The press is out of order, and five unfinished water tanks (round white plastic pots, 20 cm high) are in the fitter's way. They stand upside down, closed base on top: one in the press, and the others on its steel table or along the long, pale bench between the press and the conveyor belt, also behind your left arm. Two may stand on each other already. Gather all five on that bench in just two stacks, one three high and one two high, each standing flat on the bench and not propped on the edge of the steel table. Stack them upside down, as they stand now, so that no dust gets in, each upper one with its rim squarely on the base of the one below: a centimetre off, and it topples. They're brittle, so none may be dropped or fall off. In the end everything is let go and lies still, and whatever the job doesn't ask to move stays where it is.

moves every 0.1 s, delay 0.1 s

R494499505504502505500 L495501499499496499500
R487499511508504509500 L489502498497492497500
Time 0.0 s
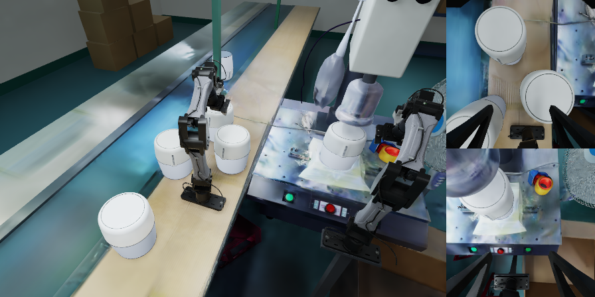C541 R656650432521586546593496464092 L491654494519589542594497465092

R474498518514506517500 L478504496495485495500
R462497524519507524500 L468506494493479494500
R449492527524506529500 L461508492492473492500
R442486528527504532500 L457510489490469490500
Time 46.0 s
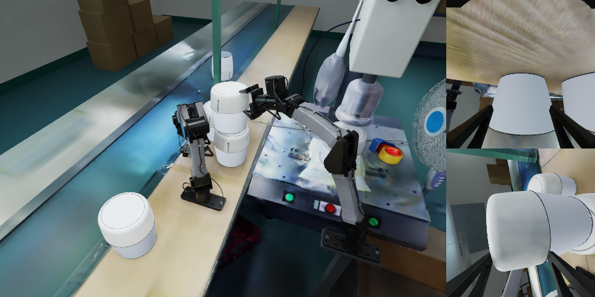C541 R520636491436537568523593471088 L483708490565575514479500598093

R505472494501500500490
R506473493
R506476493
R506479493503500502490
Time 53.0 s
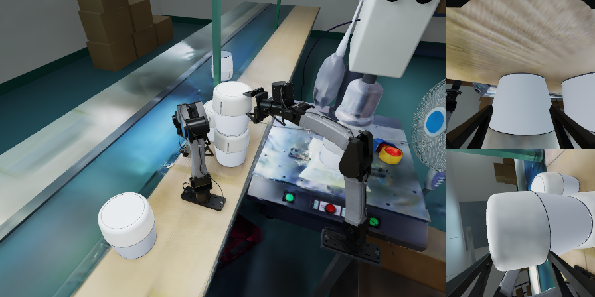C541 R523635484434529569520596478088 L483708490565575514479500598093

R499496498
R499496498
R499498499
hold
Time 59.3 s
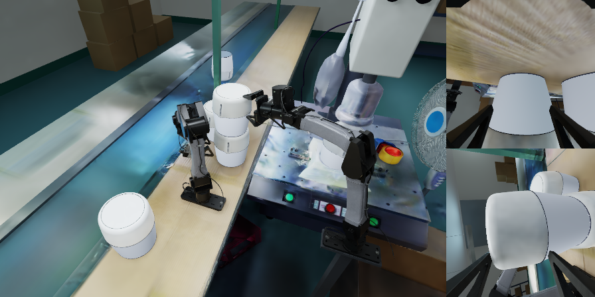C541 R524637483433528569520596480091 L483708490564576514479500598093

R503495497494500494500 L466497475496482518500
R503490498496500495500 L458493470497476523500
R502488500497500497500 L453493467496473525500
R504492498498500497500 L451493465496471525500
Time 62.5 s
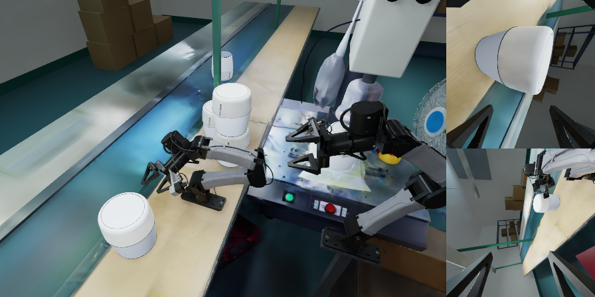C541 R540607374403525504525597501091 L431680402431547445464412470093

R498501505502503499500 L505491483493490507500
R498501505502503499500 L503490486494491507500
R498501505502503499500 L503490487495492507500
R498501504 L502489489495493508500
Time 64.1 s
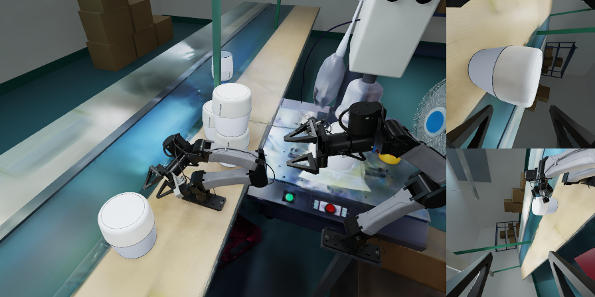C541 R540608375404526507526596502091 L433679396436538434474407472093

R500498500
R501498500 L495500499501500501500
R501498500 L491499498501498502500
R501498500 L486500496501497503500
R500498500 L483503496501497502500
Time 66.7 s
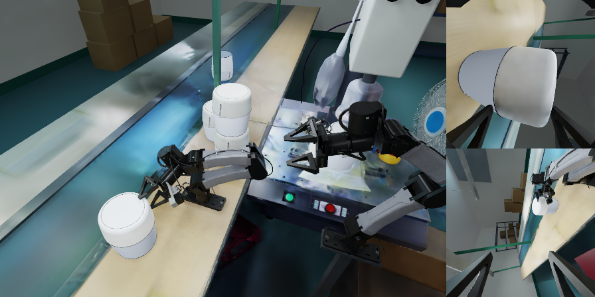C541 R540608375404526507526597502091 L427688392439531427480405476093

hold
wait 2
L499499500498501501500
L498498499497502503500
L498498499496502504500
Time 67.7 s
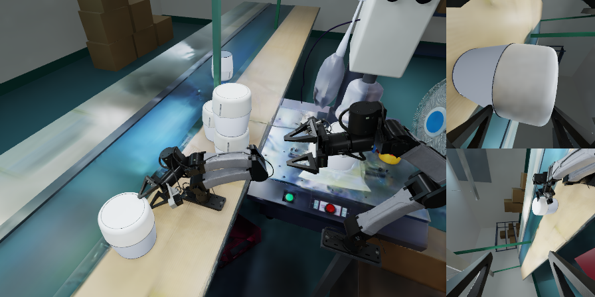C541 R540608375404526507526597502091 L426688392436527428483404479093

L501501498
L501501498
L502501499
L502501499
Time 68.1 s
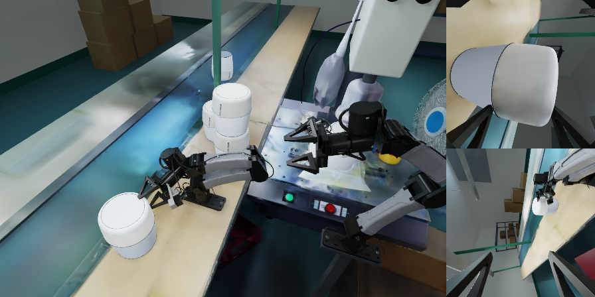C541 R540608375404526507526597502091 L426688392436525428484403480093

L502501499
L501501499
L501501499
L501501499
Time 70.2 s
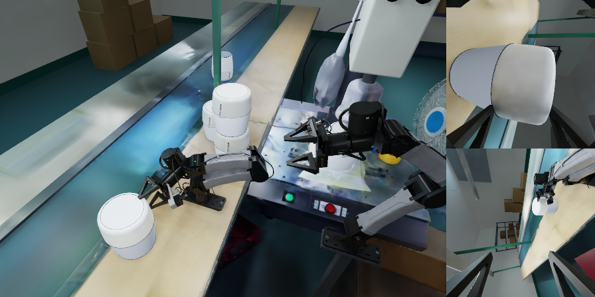C541 R540608375404526507526597502091 L426688391436524427485403481088

L500503500
L500490500500500501490
L500477500500499504490
L500472500500500502490
L501469501500500501490
L501465501
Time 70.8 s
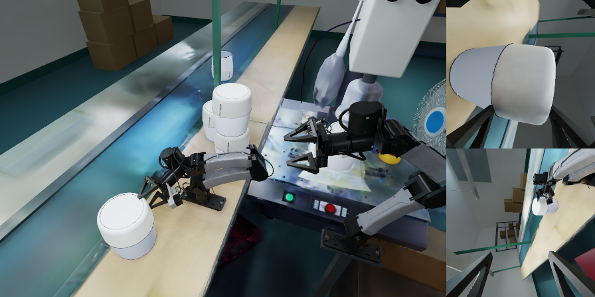C541 R540608375404526507526597502091 L426687391436525427483403481088

L501461501500500503490
L500464501500500505490
L499466501499501507490
L498468501499501509490
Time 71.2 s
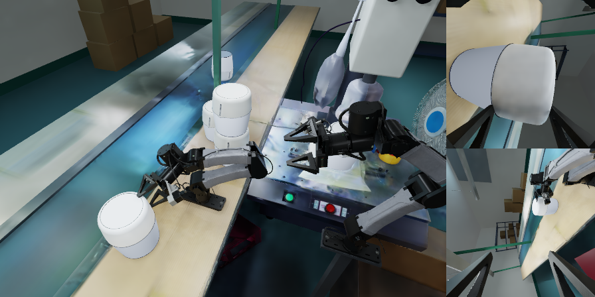C541 R540608375404526507526597502091 L427685391438530427477405480088

L498469501499501509490
L498469501499501510490
L498469501499501510490
L498470501499500510490
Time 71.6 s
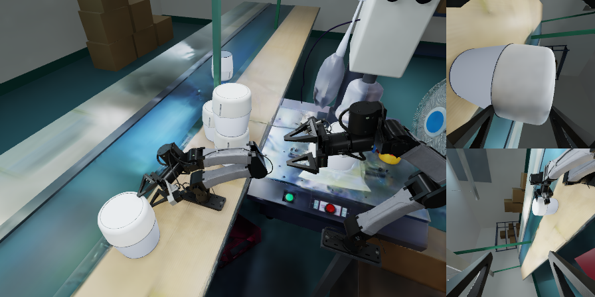C541 R540608375404526507526597502091 L427684391439531427476405480088

L497471500499500511490
L496473500500500511490
L497479500500500510490
L496485500500500508490
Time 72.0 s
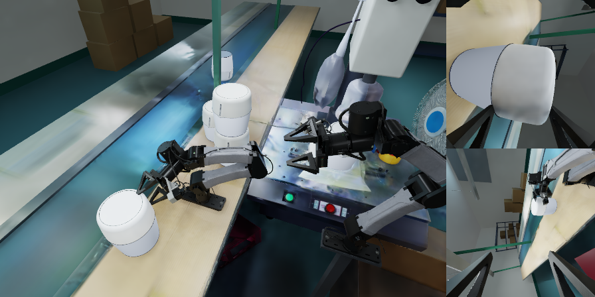C541 R540608375404526507526597502091 L427680391438529427477405481088

L497490500500500507490
L496492500500500506490
L497495500500500504490
L498497500
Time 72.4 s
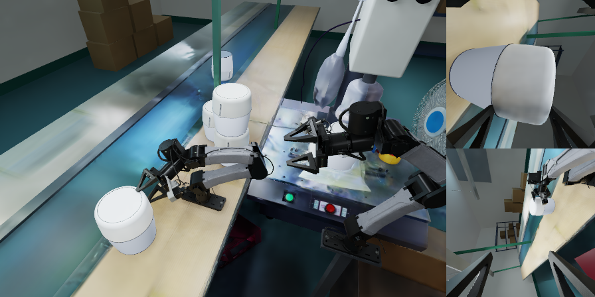C541 R540608375404526507526597502091 L427677391436526427483403481088

hold
hold
L500502500
L500502500
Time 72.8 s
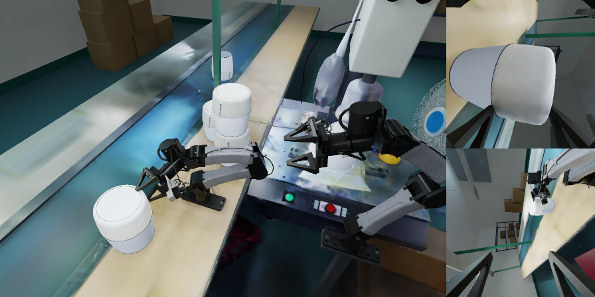C541 R540608375404526507526597502091 L427676391436524427485403481088

L500502500
L500502500
L500503500
L500502500
L500502500
L500502500
L498500504500502499490
L497497507500504499490
L494492513500507500490
L492487517500509500490
L492482520500511500490
L493481520500511500490
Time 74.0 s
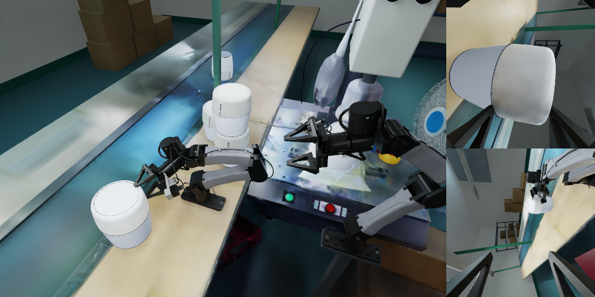C541 R540608375404526507526597502091 L424674395430523433485403483088

L494484520500511498490
L493488522500512496490
L493491522499512495490
L493491523499513495490
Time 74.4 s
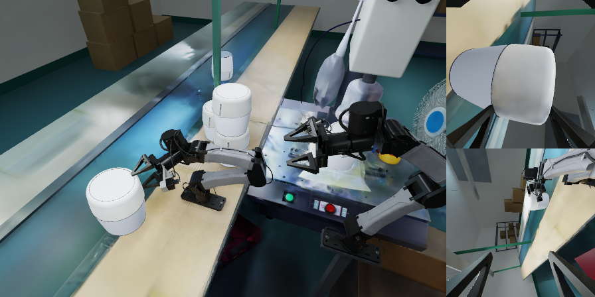C541 R540608375404526507526597502091 L421667402421521442486402484088

L494492524499513495490
L494491524499513495490
L494491525499514496490
L495492525499514496490
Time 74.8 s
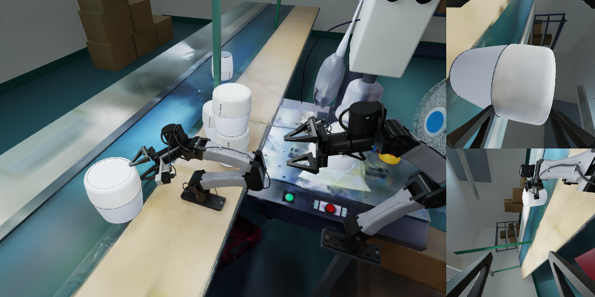C541 R540608375404526507526597502091 L419663409415521452484402486088

L496492526498514496490
L496492527498515495490
L497492527498515495490
L497492526497515496490
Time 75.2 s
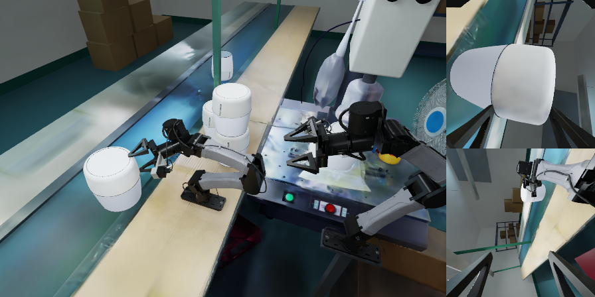C541 R540608375404526507526597502091 L417659416409521464483402487088

L498492527497515496490
L499492528497516496490
L500491528497516496490
L501491528497516497490
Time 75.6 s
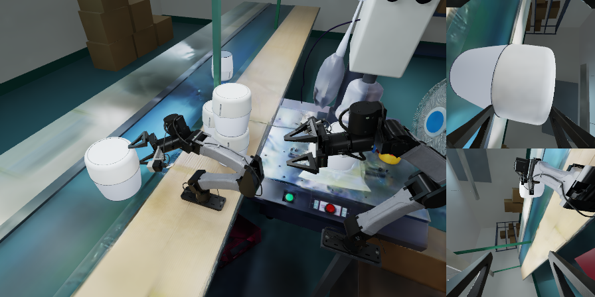C541 R540608375404526507526597502091 L416655424405521477481402490088

L502491528497516497490
L502491528497517497490
L503491528497517497490
L504491529497517498490
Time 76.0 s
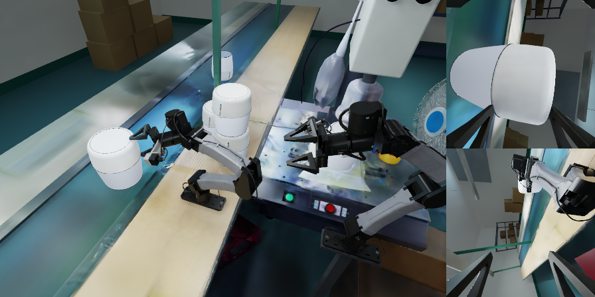C541 R540608375404526507526597502091 L416652431403521490480402493088

L505490530498518498490
L506490530498518498490
L507489529498517499490
L508489530498518499490
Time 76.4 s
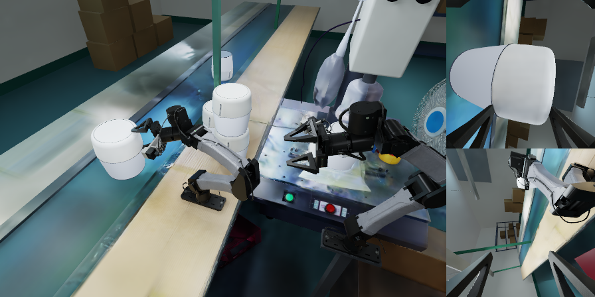C541 R540608375404526507526597502091 L416649439402521505479402496088

L508489530497518499490
L509488529497517499490
L510487529498518500490
L511487529498518500490
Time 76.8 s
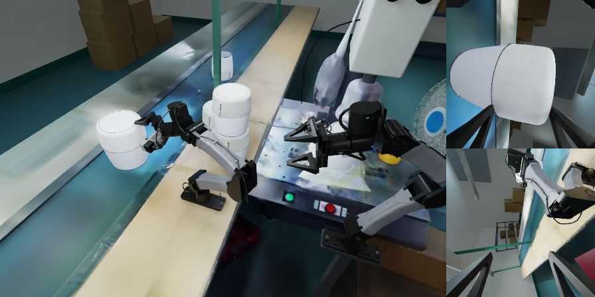C541 R540608375404526507526597502091 L418645447404521519478402499088

L512487528498518500490
L513486529498518500490
L514486530499519501490
L514486530499519501490
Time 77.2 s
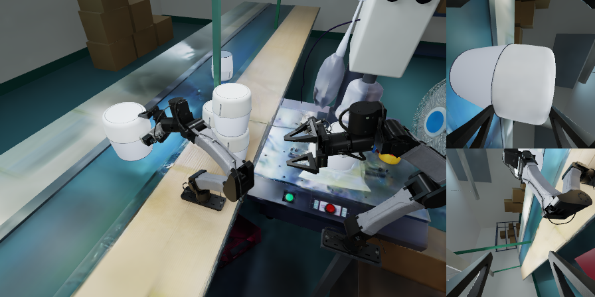C541 R540608375404526507526597502091 L420642454408521532479402503088

L515485529499519501490
L515483530500519501490
L516482529500518502490
L516483527500517502490
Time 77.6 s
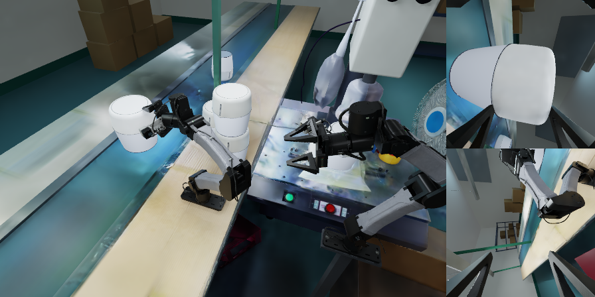C541 R540608375404526507526597502091 L423639462413522545479402506088

L514485521500514502490
L511486515501511502490
L509489509501508502490
L508490507501506502490
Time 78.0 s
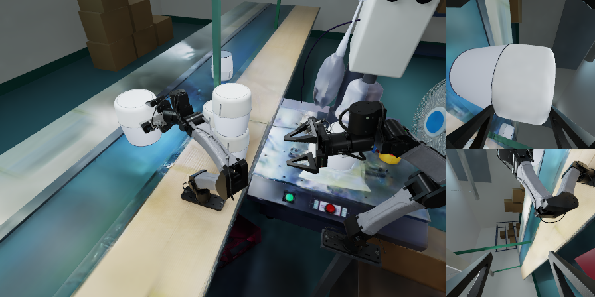C541 R540608375404526507526597502091 L425637467418522553480402508088

L507490506500506502490
L506490505500505502490
L505490504501505502490
L505491504501504502490
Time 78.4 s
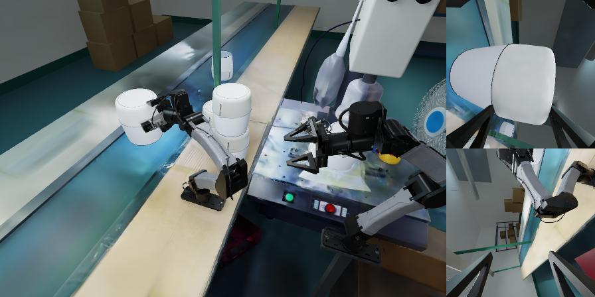C541 R540608375404526507526597502091 L426637468419522555480402509088

L505492503501504502490
L504494502501503501490
L503497501
L501499501
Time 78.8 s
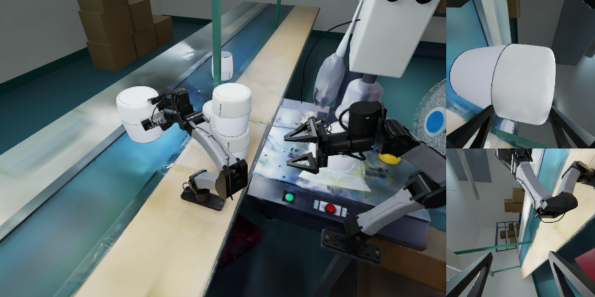C541 R540608375404526507526597502091 L427635468421520557481402509088

hold
hold
hold
hold
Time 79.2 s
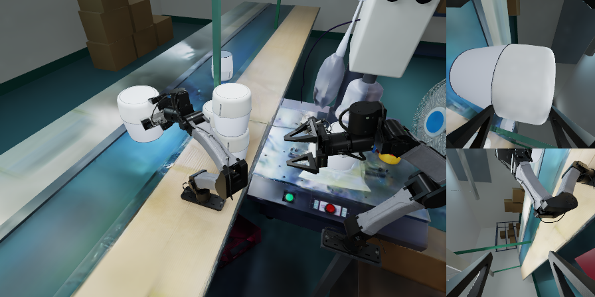C541 R540608375404526507526597502091 L427635469421520558481402509088

L502502503498501499490
L504504506496504499490
L509499514497508499490
L512494522498513500490
L515489529499516500490
L517487531500518501490
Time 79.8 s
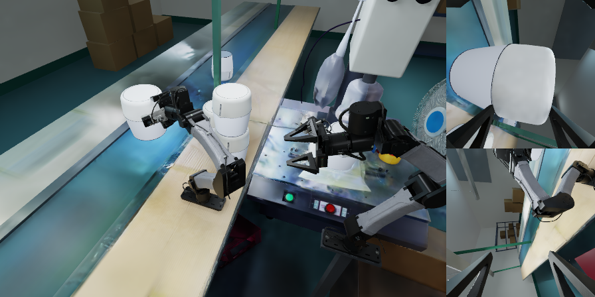C541 R540608375404526507526597502091 L429634473426522564482403513088

L518486532501518501490
L519486532501519501490
L519485534501519501490
L521482533502519501490
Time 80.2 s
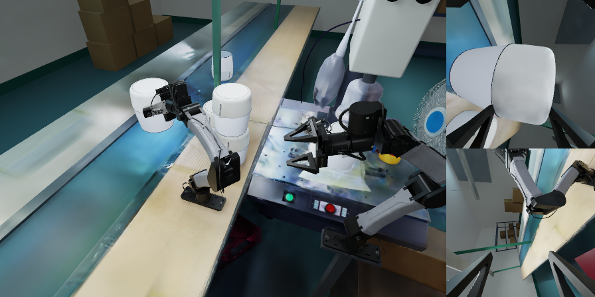C541 R540608375404526507526597502091 L433632483439525575483403518088

L522479533503519502490
L523480534503519502490
L523480534503520502490
L523480535503520502490
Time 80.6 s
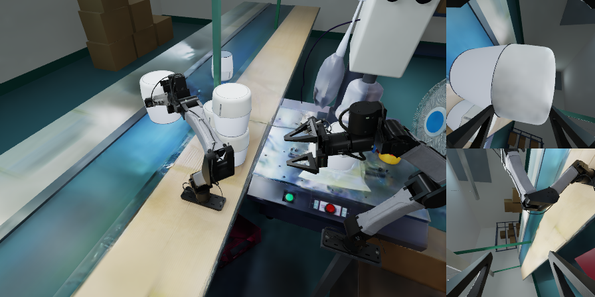C541 R540608375404526507526597502091 L439628493454526585486403522088

L524479535504520502490
L525478535504520502490
L526478534505521502490
L526478534505521502490
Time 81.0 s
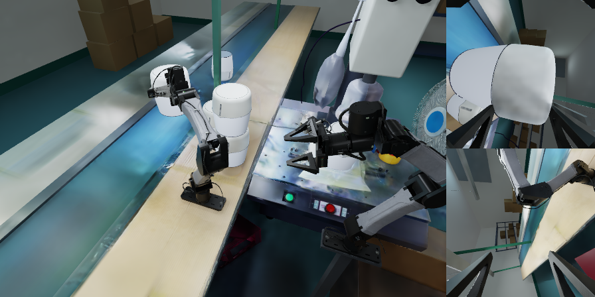C541 R540608375404526507526597502091 L445625503470527592489404525088

L527479533505521503490
L528479533506521503490
L529480531506521503490
L529481530507521502490
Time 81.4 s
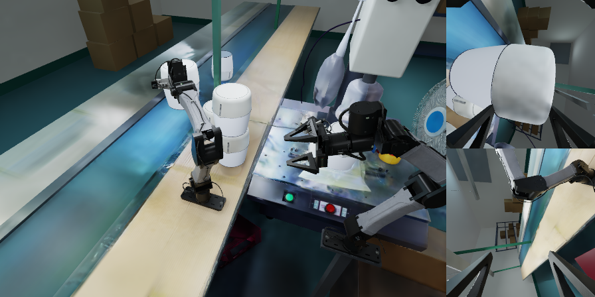C541 R540608375404526507526597502091 L451622513488528595494404527088

L529482528507521502490
L530484527508521502490
L531486525508520502490
L532488523508520502490
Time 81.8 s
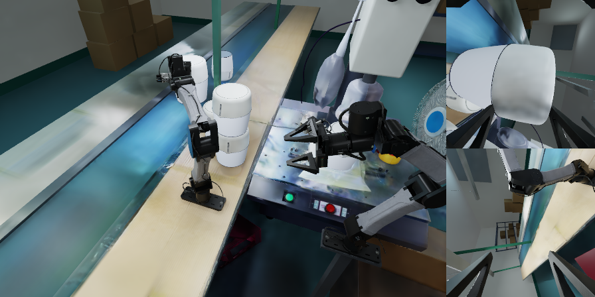C541 R540608375404526507526597502091 L458621522505527596498404527088

L532490520508520501490
L531492518508521501490
L532497514507520501490
L533502512506520502490
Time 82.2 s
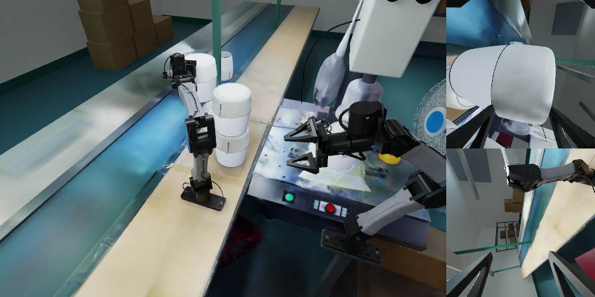C541 R540608375404526507526597502091 L465622528521525595502403525087

L533507509505520502490
L531514507503519502490
L526519506501516501490
L522525505498514500490
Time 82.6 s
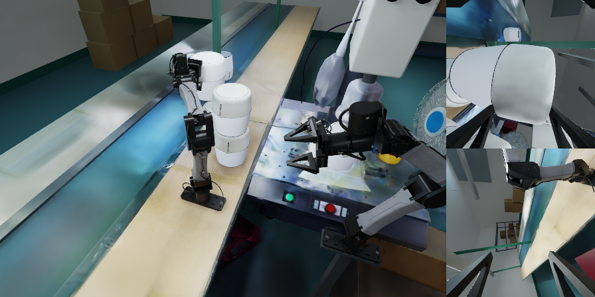C541 R540608375404526507526597502091 L473622530535521591507402520087

L518525504497511499490
L516523504497510499490
L513521503498508499490
L512519502498507499490
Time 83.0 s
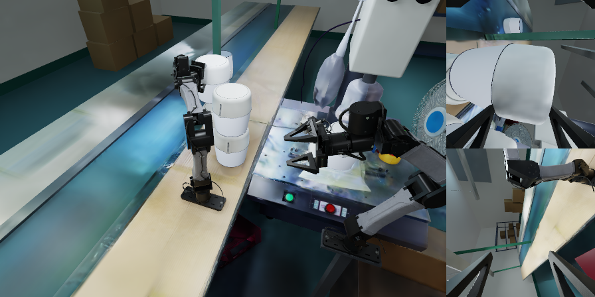C541 R540608375404526507526597502091 L477625531541523588509403521087

L510518502498506499490
L509515502498505499490
L508514502498505499490
L507514502498505498490
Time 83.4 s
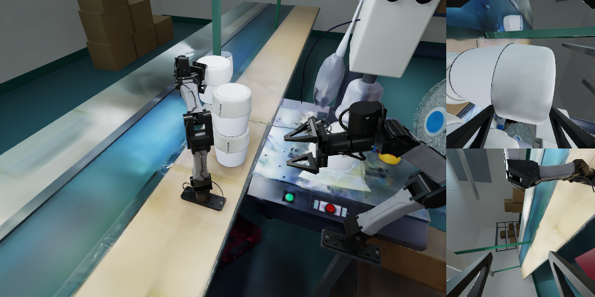C541 R540608375404526507526597502091 L478626531543523587510403521087

L507514502498505498490
L507514501498505498490
L506513501498504498490
L504509501499503499490
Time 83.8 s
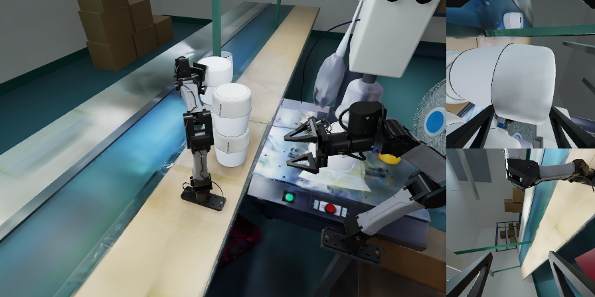C541 R540608375404526507526597502091 L479628531545523586510403521087

L503503500
hold
L501497499
hold
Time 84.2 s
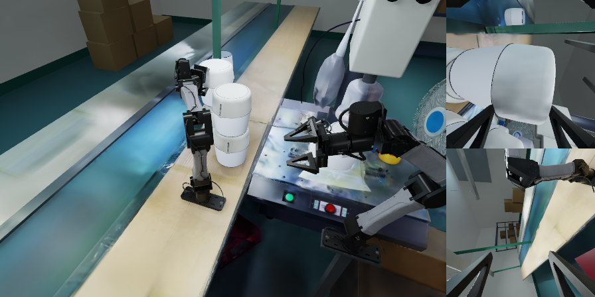C541 R540608375404526507526597502091 L480630532547524585510403522087

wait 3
L500501499
L500501498
L501504496
L503505495
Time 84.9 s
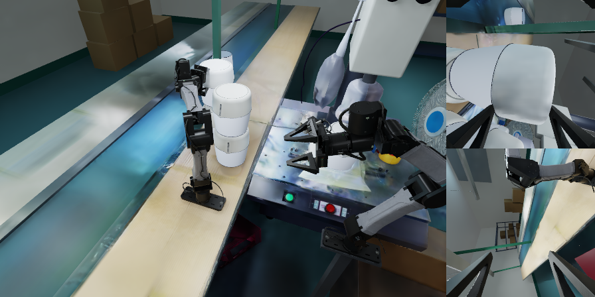C541 R540608375404526507526597502091 L480631532547524585509403522087

L504506493
L504502490
L503496490504500501490
L501490490505499502490
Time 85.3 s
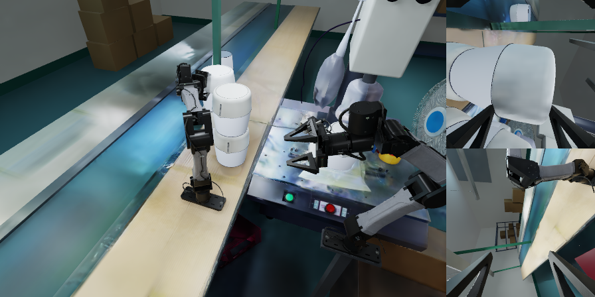C541 R540608375404526507526597502091 L481637531548527583509404525087

L501490492504499501490
L501490494503499501490
L500490495503499501490
L500490495503499501490
